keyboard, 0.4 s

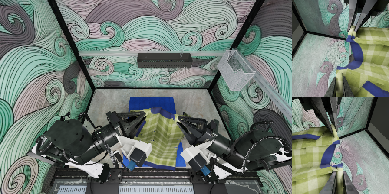R 106 341 199, -83 -19 53, 30 -94 14, 11. L -12 324 205, 82 -1 58, 12 98 -15, 11. Camera 899, 0 76 65, 100 0 0

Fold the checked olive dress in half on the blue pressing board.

R> r3 s10 i1 e1 x11 L> a2 r5 s10 i1 q1 l1 x11
